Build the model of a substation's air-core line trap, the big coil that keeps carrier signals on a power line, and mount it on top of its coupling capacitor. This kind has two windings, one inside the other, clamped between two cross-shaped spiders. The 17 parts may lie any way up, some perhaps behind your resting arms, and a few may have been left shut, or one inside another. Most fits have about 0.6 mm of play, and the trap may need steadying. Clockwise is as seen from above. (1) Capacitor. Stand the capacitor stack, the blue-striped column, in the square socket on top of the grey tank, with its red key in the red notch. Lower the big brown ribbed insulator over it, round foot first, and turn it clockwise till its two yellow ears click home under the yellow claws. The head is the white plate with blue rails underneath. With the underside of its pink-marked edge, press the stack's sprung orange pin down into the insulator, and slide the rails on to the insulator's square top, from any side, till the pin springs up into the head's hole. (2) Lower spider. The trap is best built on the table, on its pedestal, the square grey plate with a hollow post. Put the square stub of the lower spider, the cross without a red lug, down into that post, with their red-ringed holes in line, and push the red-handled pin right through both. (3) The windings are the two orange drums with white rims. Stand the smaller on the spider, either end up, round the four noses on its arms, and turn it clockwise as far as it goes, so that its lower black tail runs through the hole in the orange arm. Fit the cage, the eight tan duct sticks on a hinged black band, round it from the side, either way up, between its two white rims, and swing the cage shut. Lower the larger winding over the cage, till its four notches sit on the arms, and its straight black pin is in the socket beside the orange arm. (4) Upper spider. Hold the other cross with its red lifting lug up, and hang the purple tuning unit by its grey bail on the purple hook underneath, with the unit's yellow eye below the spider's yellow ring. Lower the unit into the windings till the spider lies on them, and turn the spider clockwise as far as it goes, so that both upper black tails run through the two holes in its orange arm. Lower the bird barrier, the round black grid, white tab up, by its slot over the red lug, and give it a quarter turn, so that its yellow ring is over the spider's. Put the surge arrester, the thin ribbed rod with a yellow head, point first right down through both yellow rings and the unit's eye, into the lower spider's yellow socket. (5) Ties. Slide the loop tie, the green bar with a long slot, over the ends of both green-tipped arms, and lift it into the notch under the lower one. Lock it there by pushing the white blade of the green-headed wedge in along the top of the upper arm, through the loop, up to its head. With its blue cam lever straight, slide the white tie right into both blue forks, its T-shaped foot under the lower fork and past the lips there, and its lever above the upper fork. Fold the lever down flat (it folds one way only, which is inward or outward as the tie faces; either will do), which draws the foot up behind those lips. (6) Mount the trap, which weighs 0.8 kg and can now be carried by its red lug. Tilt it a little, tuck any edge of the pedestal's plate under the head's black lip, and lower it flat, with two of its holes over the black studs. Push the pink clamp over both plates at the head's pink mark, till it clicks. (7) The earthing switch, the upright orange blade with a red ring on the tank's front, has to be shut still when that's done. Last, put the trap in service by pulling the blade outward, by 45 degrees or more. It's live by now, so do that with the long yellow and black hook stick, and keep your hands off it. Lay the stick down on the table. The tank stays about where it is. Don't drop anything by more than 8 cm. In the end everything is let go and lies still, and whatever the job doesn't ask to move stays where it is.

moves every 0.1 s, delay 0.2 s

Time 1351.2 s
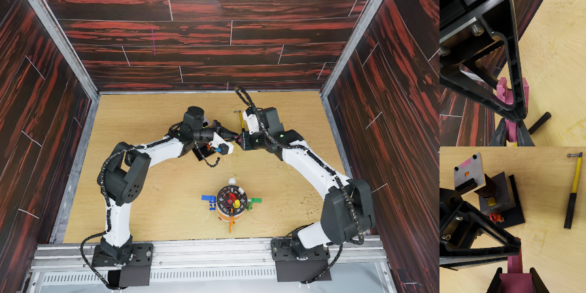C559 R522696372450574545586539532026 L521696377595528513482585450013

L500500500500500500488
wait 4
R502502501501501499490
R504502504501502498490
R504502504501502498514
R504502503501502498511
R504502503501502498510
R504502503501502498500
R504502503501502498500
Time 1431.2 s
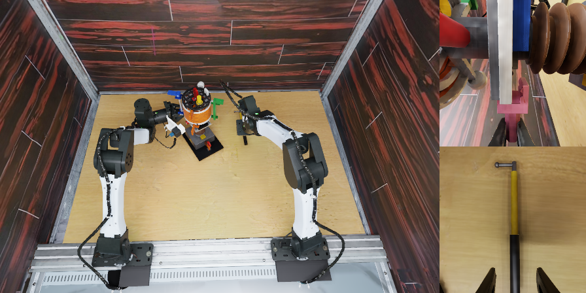C559 R532724404494588547600501510040 L472703416594501535499600499013

L501497497
hold
L498500501
L497500502
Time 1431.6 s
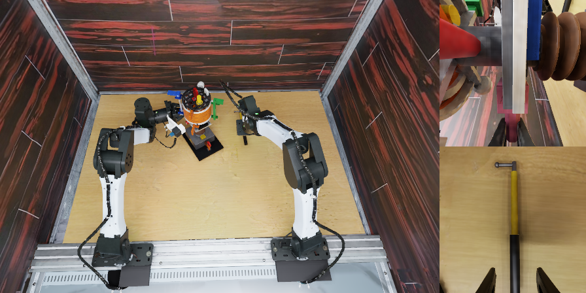C559 R532724404494588547600501510040 L474702415594501533499600501013

L496500502
L496500502
L496500502
L496500502
L496500502
L497500502
L497500502
L498500502
L498500502
L498500502
L498500502
L498500502
L498500502
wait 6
L500500499500500500490
L500500497500501500490
L501500496
L501500494
L505500490500504500490
L509500487500506500490
L511500485500508500490
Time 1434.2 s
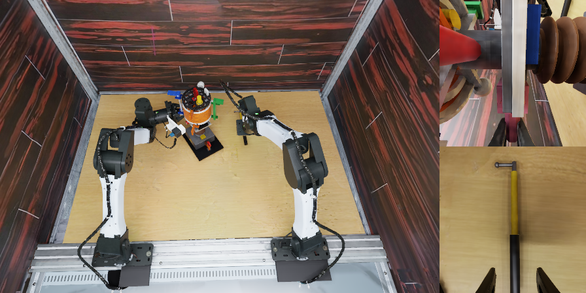C559 R532724404494588547600501510040 L474702415595501532499600500013

L509500486500507500490
L511501484500508500490
L512501483500508500490
L513501483500508500490
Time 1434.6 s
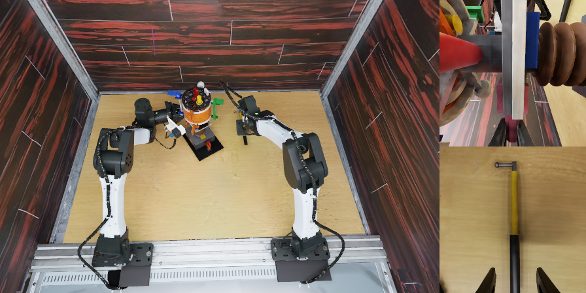C559 R532724404494588547600501510040 L474702414595501531499600500013

L514501482500509500490
L516502479499510500490
L515502480499510501490
L515502480499510501490
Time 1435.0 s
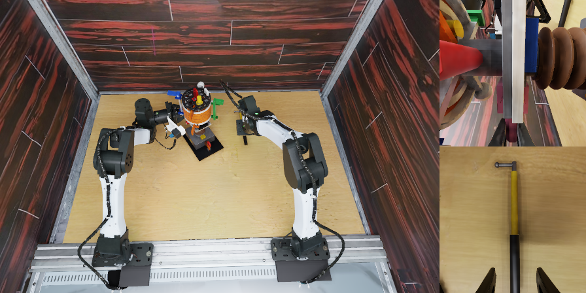C559 R532724404494588547600501510040 L474702413595501530499600501013

L515502480499510500490
L515502480499510500490
L515502480499511500490
L515502480498511500490
L515502480498510500490
L515502480498510500490
L515502480498511500490
L515502480498511500490
L515502480498511500490
L515502480498510500490
L515502480498510500490
L506499491500504500490
L499496500501499500490
L496495505501497500490
L497495504501497500514
L497495504501497500508
L497495503501498500506
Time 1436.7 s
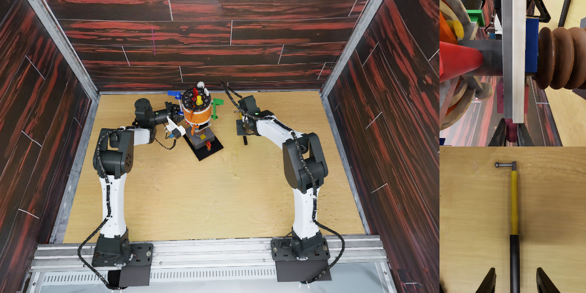C559 R532724404494588547600501510040 L474702413595501531499600501014

L497498503
L497500503
L497500503
L497500504
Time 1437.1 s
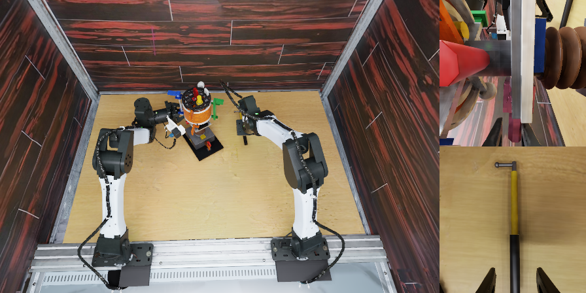C559 R532724404494588547600501510040 L474700413595500531499600502021

L490500502
L484500501
L485500500500497500500
L482500500
L482500500
L483500500
L484500500
